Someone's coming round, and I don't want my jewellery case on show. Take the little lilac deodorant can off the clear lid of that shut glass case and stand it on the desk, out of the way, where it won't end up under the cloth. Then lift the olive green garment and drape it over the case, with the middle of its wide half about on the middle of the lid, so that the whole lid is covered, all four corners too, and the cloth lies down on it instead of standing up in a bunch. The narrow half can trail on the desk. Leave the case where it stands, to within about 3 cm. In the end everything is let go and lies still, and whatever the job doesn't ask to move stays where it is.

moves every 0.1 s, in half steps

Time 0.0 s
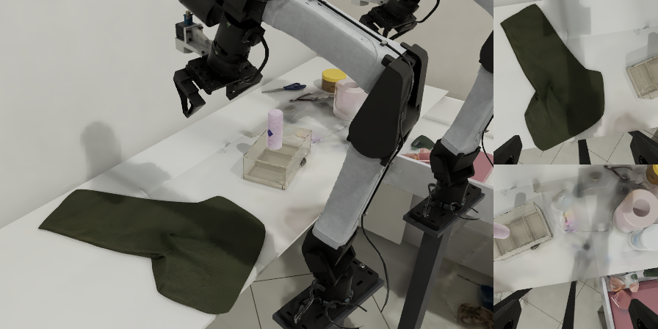C533 R574597523469588537575500566095 L485590442469586540577498564095

R475512490500498500477
R452524478502496501477
R417542461502492501488
R402546456503494502500
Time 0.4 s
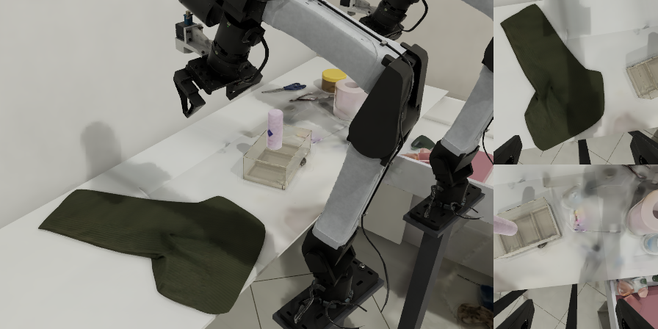C533 R564603518468589533571500571072 L485590442469586540577498564095

R391544458507496505500
R388542461510500507500
R385548466510502507500
R383554469508504506500
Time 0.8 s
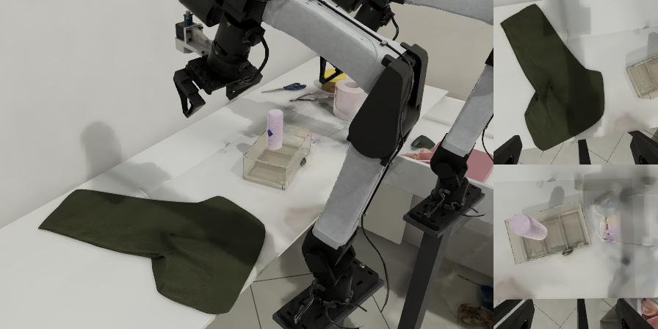C533 R545611508464588532564498577072 L485590442469586540577498564095

R383554472507504505500
R384550470508502506500
R404538477507504507500
R422530482507504507500
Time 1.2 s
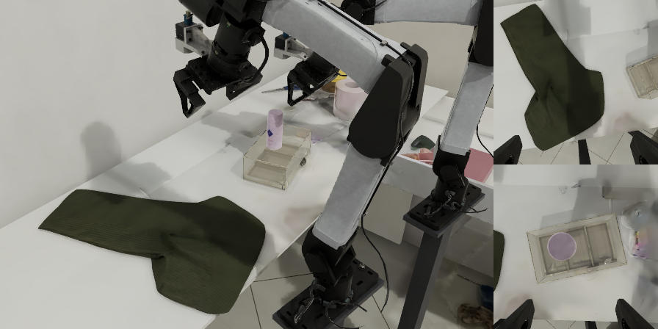C533 R528620502463587532561497579072 L485590442469586540577498564095

R455516498505506506500
R478506504505506503500
R491500506503506502500
R497500505
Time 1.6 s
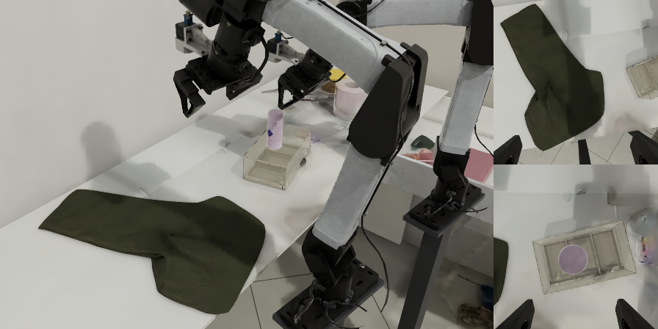C533 R524621501461586534563498578072 L485590442469586540577498564095

hold
hold
hold
hold
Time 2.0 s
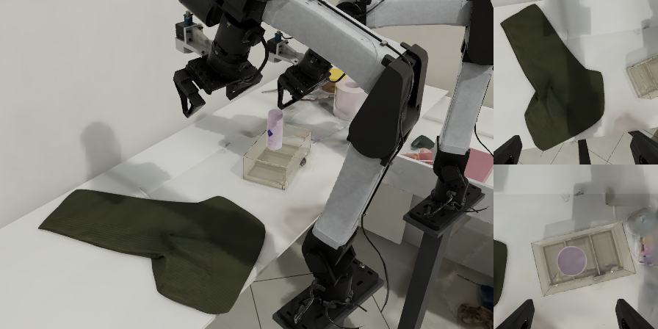C533 R524622502462586535564497577072 L485590442469586540577498564095

hold
hold
hold
R488522506
R476546513
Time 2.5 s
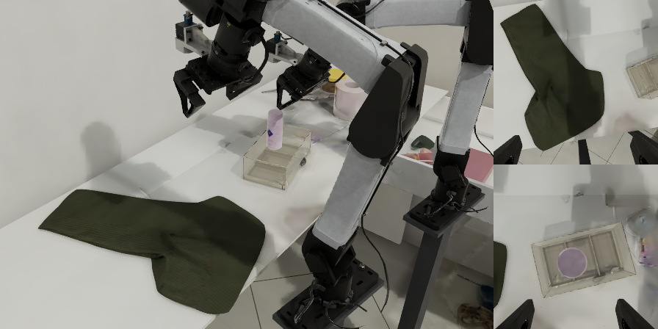C533 R523622502462586535564497577072 L485590442469586540577498564095

R470566518
R472572519
R475558519
R477542516
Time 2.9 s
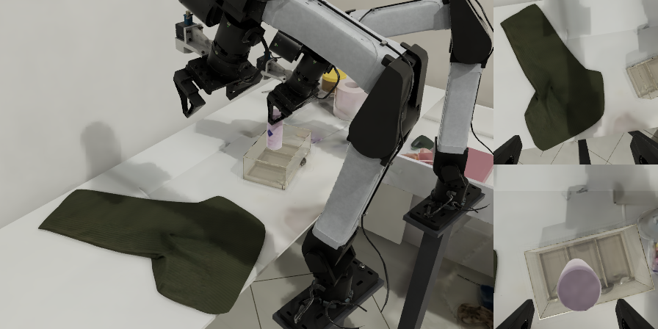C533 R518633504463586535564496577072 L485590442469586540577498564095

R485526514
R491524513
R494524513
R495528511
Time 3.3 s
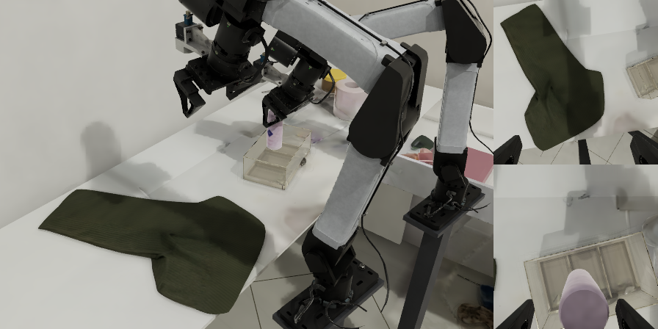C533 R516635505461585535564497577072 L485590442469586540577498564095

R498528510
R499528509
R500526507
R500526507
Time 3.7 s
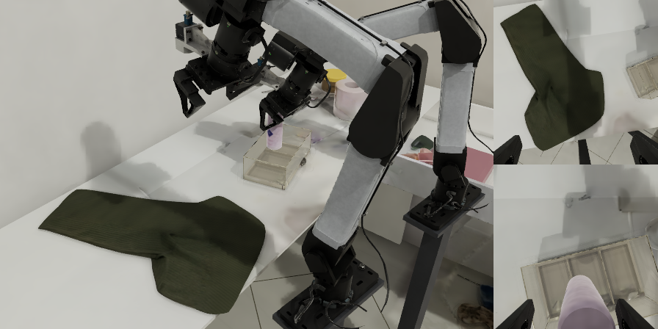C533 R514638506461585536564497577072 L485590442469586540577498564095

R503522507
R507518505
R508514503
R508514503
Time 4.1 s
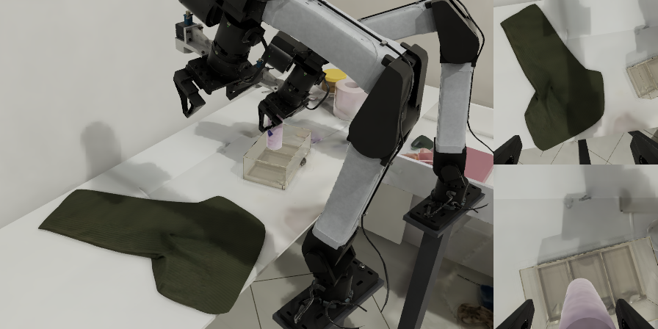C533 R514639506461585536564497577072 L485590442469586540577498564095

R509512501
R509512501
R509512501
R504506501
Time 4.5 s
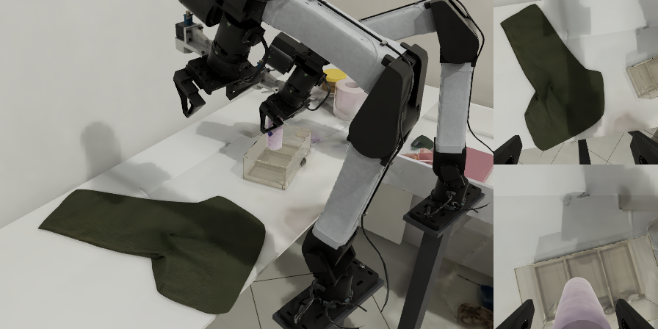C533 R515640507462585535564497577072 L485590442469586540577498564095

R501504498
hold
hold
hold
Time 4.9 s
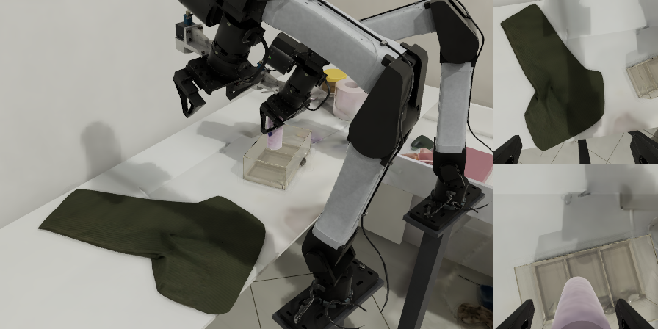C533 R515640507462586535563497577072 L485590442469586540577498564095

hold
R500500500500500500460
R500500500500500500460
R500500500500500500473
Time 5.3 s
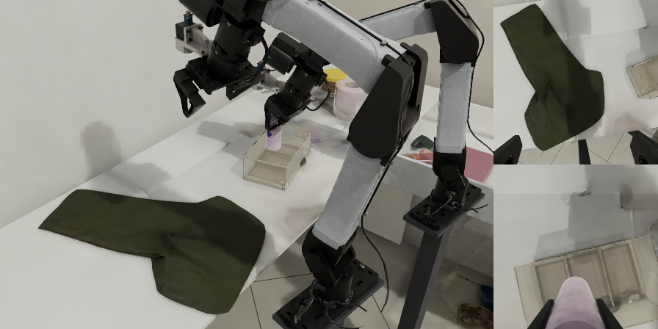C533 R515640507462586534563497577037 L485590442469586540577498564095

R500500500500500500489
R500500500500500500489
R500500500500500500489
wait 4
R503474502
R508448503
R537434521500502500490
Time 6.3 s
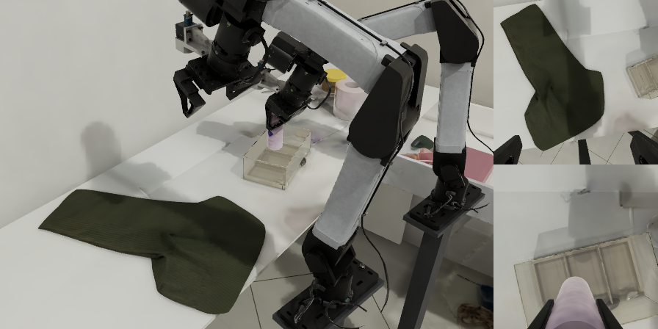C533 R516639507463587534563497578037 L485590442469586540577498564095

R564426538500506503490
R599438554502508504490
R616450557504508505490
R623470554502506501490
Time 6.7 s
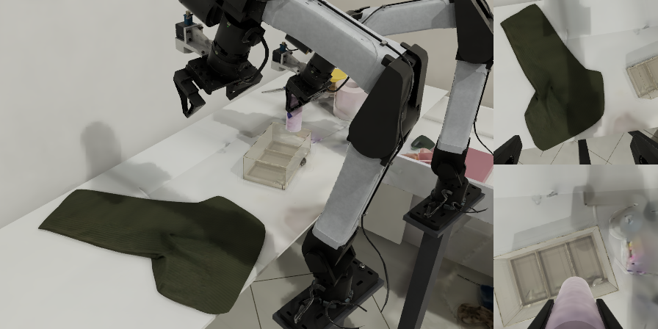C533 R531633517465586537569497573037 L485590442469586540577498564095

R618482551500504500490
R613484552502502501490
R612484549502502501490
R610480548502500504490
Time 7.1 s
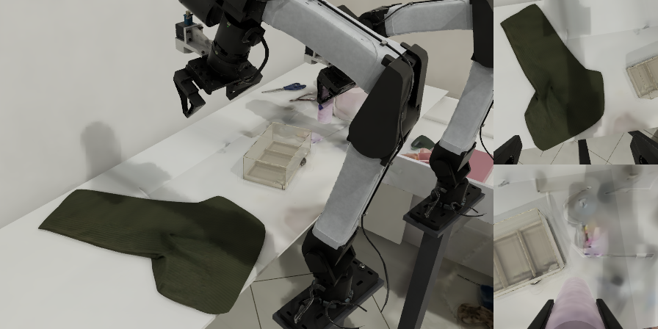C533 R552633528469587539575496567037 L485590442469586540577498564095

R608480549502500504490
R601498544502498504490
R592514540502496504490
R567546527502492504490
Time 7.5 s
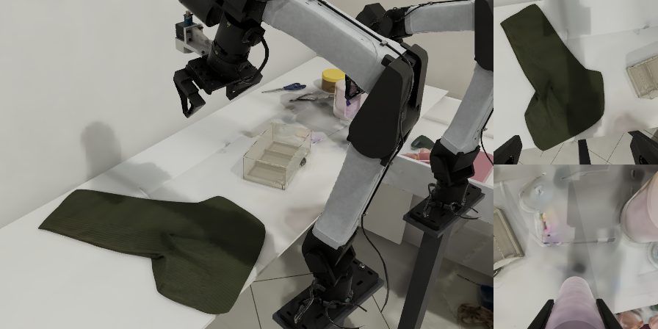C533 R571636537473588539579497561037 L485590442469586540577498564095

R540562523505490506490
R513576516510488507490
R497582518511490508490
R488564521511492508490
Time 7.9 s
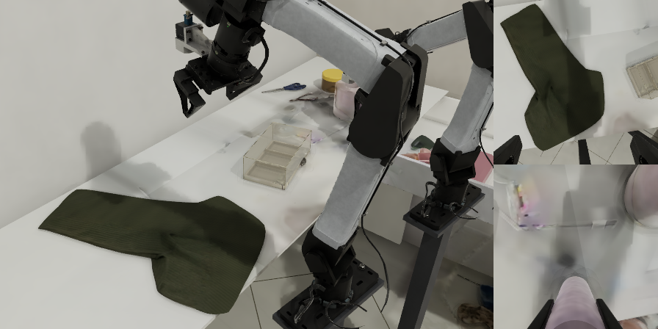C533 R577653536473589536577498564037 L485590442469586540577498564095

R487542525513494509490
R485514529515496510490
R487504525513498509490
R490502515508498506490
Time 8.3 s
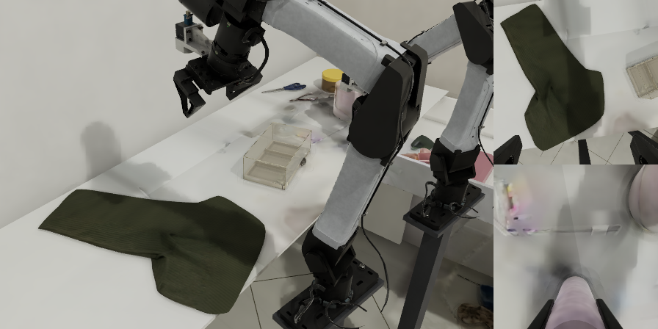C533 R576657539470586540576497565037 L485590442469586540577498564095

R493502507
R497500500
R497500498
R498502496
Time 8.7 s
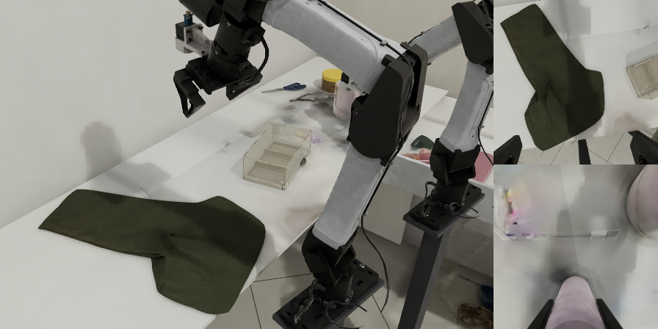C533 R575657540469586541576496565037 L485590442469586540577498564095

R498500496
hold
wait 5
R500502497499500502521
R500502497497500500521
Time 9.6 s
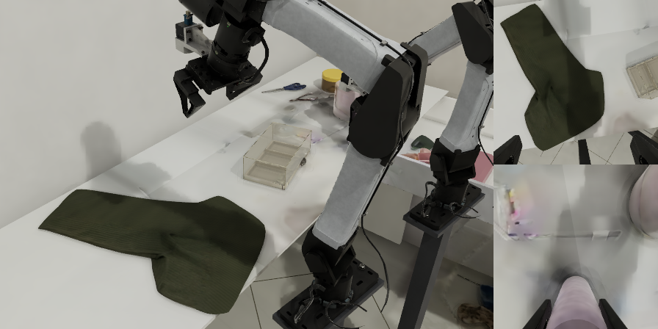C533 R575658539468586540576497565049 L485590442469586540577498564095

R500500500500500500515
R501494506
R500494507
R500494507
R500494507
R500494507
R500494507
R500494507
R501494506
R501494506
R501494506
R501494506
R501496506
R499496504
R499496504
R500496503
R499498502
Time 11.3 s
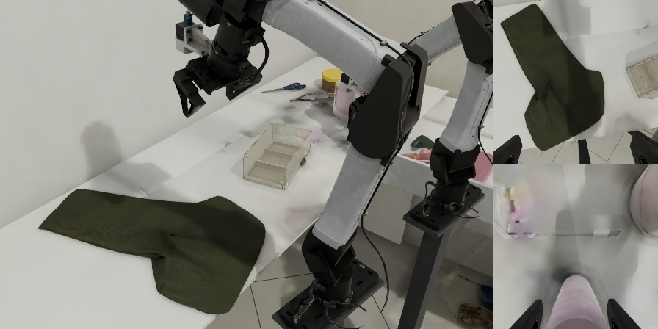C533 R575658539468586541576497565057 L485590442469586540577498564095

hold
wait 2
R507474493 L501506496500498500460
R515448486 L499512492500498500460
R524408473 L499520484498496499465
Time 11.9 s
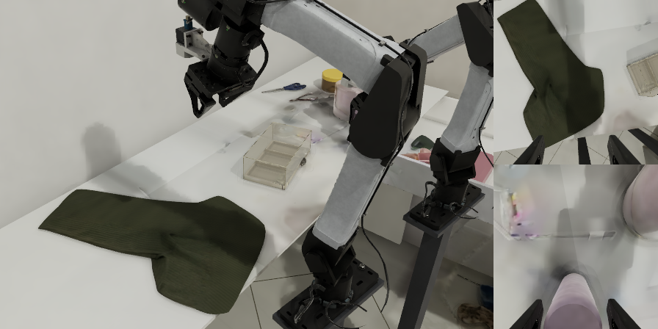C533 R576652540468584543576496565057 L485592441471587539577497564052

R529386462 L495518479502494501485
R494412432490496498500 L491528467502490504492
R454450405482492495500 L490540459502488504500
R418500387475490490500 L490546459502488504500
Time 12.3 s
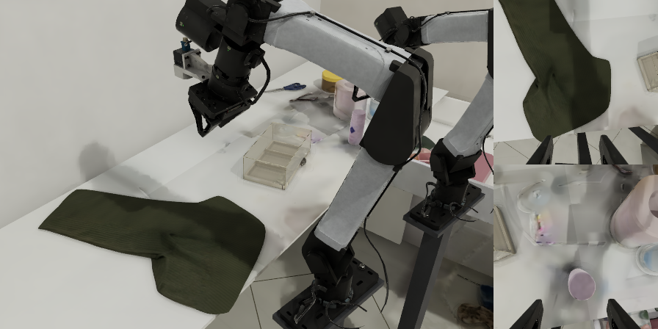C533 R572634534465582545573494568057 L485600435471589534572497569041

R403522388474496489500 L486546461502490504500
R405522402479502488500 L484544464504490505500
R405518416485508490500 L484544464504490505500
R405518423488510489500 L486544464504492505500
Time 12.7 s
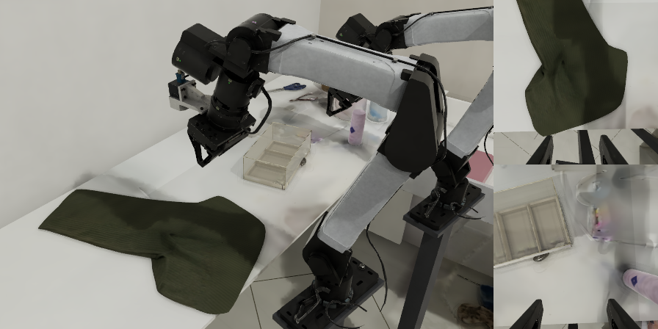C533 R552636516464586535566497575057 L485610428470591530566497575041

R402516427490512490500 L486544464504492505500
R401516428491510489500 L484544464504492505500
R401514428492510490500 L484546464504492505500
R402516427492510490500 L484546464504492505500
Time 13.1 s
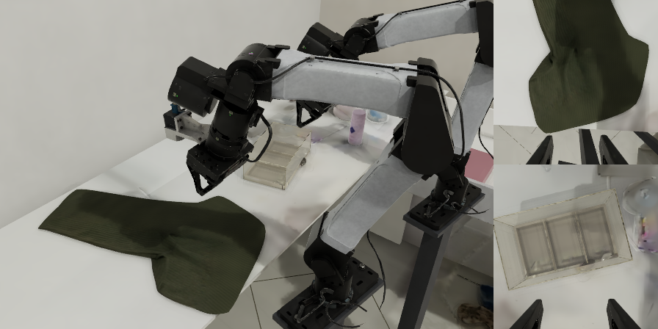C533 R532636503465589531563498578057 L484620420470592527560496580041

R404518425494508488500 L484546464503492507500
R402518427494506488500 L484546464501492506500
R402520427495506487500 L484546464501492506500
R405522426496504485500 L483546461501492506500
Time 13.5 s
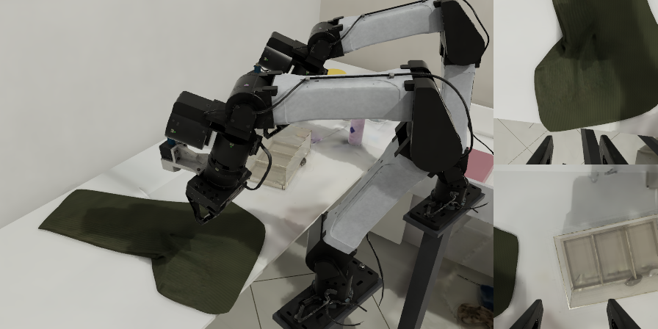C533 R512636490465590527561499579057 L483629413470593523554496584041

R406522425496504485500 L483548461501492506500
R410530422495502482500 L483550459501492506500
R414538425495502482500 L483552459501492506500
R439574438498502482500 L480558452501490506500
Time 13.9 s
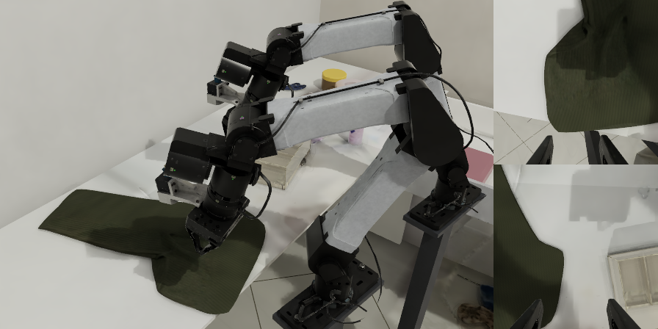C533 R494636479465591524559501581057 L483638406470593520548497588041

R466608451499502480500 L480566449499488504500
R497618473501504481500 L479558456499492504500
R499606487502506487500 L479544468501494506500
R505574496503506492500 L478520482501500508500
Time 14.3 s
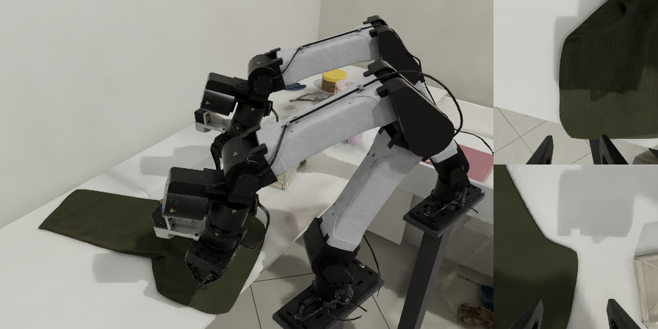C533 R488650472470593522558499581057 L482649398471594516541497591041

R504550498502504494500 L480506493501502508500
R507536497502504494500 L486498500503502507500
R510534497503502492500 L492498501
R514536498502502490500 L495500504
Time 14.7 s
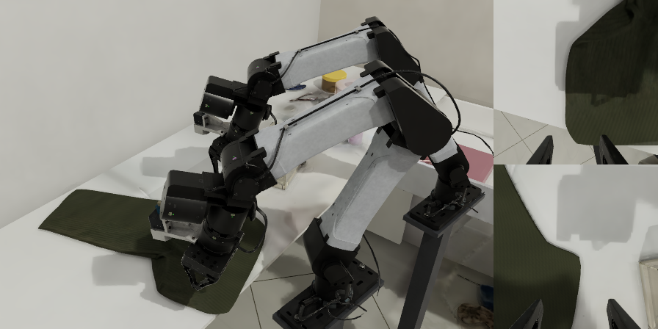C533 R487651472469592522559500581057 L480650397468594516541499591041

R515536496502502490500 L496500502
R515534496502502490500
R512526496503502492500
R507514500
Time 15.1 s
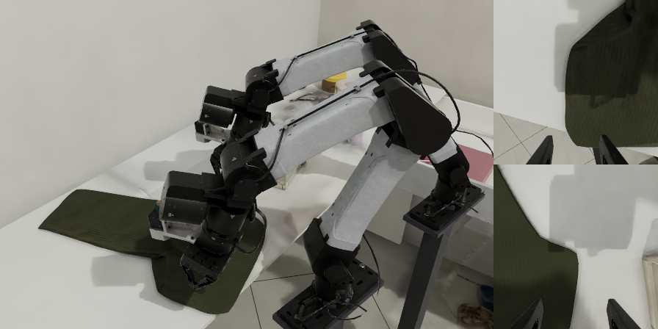C533 R489655472473593524559497580057 L480649398467593517541498591041

R503502502
hold
hold
hold
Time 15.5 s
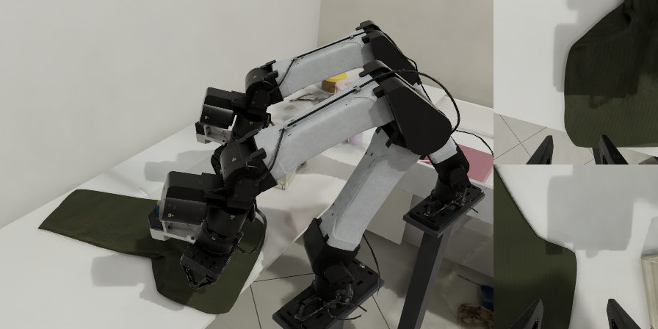C533 R489655472473593524560496580057 L480649398468593517541497591041

R490520503500498500483 L490526500
R481538506500498500483 L483546500
R481542506498498499490 L480544501
R481546506 L476536500
